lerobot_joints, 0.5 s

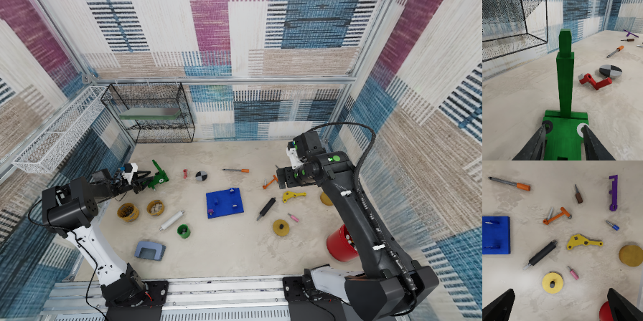R joints 11 77 84 -70 2 3, 304 -247 246, 44 6 -90, 13 -99 0, 91. L joints 29 126 69 9 75 49, 460 375 63, 62 -76 -21, -78 -63 -1, 38. Camera -45 -60 794, 62 -1 -78, -3 -100 -1
{"right_j1.pos": 11.2, "right_j2.pos": 77.2, "right_j3.pos": 84.2, "right_j4.pos": -70.2, "right_j5.pos": 1.8, "right_j6.pos": 3.4, "right_grip.pos": 100, "left_j1.pos": 29.3, "left_j2.pos": 126.1, "left_j3.pos": 69.0, "left_j4.pos": 8.8, "left_j5.pos": 75.3, "left_j6.pos": 48.8, "left_grip.pos": 41}

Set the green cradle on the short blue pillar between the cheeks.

{"right_j1.pos": 11.2, "right_j2.pos": 77.2, "right_j3.pos": 84.2, "right_j4.pos": -70.2, "right_j5.pos": 1.8, "right_j6.pos": 3.4, "right_grip.pos": 100, "left_j1.pos": 29.0, "left_j2.pos": 126.1, "left_j3.pos": 68.2, "left_j4.pos": 9.3, "left_j5.pos": 75.3, "left_j6.pos": 48.2, "left_grip.pos": 41}
